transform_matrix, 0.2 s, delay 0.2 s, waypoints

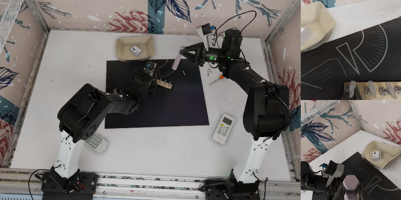R 500 -103 190, 22 96 -15, 84 -26 -47, 19. L 463 23 28, 80 -30 -52, -35 -94 -1, 5. Camera -41 17 891, 42 0 -91, 5 -100 2
right matrix: 0.489 0.844 0.220 0.500 0.020 -0.264 0.964 -0.103 0.872 -0.467 -0.146 0.190; gripper: 0.019
left matrix: 0.483 -0.352 0.802 0.463 -0.187 -0.936 -0.299 0.023 0.856 -0.005 -0.518 0.028; gripper: 0.005

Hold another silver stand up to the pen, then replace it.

right matrix: 0.491 0.843 0.220 0.500 0.021 -0.264 0.964 -0.103 0.871 -0.469 -0.147 0.189; gripper: 0.007
left matrix: 0.474 -0.354 0.806 0.464 -0.178 -0.935 -0.306 0.023 0.862 0.002 -0.506 0.028; gripper: 0.004
